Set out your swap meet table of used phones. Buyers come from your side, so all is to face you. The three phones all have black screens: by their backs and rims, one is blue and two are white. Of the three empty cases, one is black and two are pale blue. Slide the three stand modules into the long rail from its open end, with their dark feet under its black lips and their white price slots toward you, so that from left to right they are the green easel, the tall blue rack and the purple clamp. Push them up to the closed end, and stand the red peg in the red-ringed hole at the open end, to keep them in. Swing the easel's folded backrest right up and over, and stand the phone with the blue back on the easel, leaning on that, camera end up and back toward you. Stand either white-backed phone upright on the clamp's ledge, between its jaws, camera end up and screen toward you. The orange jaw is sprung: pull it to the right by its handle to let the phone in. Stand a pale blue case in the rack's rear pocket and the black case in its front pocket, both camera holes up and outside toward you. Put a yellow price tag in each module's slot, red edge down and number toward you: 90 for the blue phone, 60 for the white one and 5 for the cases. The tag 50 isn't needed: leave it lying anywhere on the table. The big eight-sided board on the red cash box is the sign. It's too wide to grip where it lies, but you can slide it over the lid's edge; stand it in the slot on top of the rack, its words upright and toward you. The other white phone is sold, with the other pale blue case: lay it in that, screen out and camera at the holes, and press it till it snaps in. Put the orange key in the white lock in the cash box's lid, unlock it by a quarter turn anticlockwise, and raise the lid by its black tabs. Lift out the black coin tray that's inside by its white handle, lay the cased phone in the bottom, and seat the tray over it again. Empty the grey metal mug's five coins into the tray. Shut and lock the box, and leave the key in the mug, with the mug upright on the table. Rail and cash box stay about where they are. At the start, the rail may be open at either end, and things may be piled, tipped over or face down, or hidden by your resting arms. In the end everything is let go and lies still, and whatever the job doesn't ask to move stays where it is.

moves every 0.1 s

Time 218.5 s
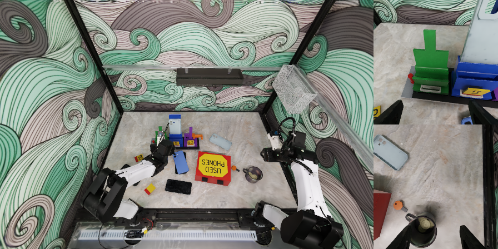C550 R604678351497585553600500505060 L461695375486554583599502515084

L454533446465483491500
L456528444464481488500
L455523442463477483500
L456521440462474480500
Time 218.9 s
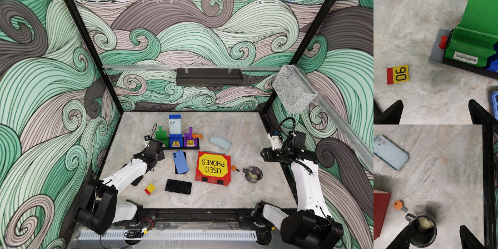C550 R604678351497585553600500505060 L446702362480579557594498535084

L456521440463472478500
L458520442464472477500
L460518446467471477504
L462517451470471477500
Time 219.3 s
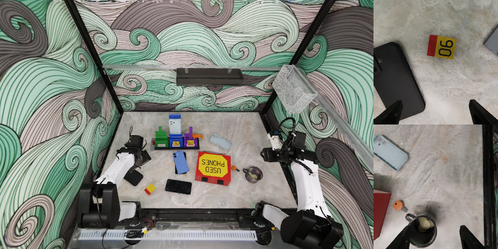C550 R604678351497585553600500505060 L429707349487596524576494565086

L467515459474475480500
L471512465478478483500
L479507476485485489500
L484504484490489494500
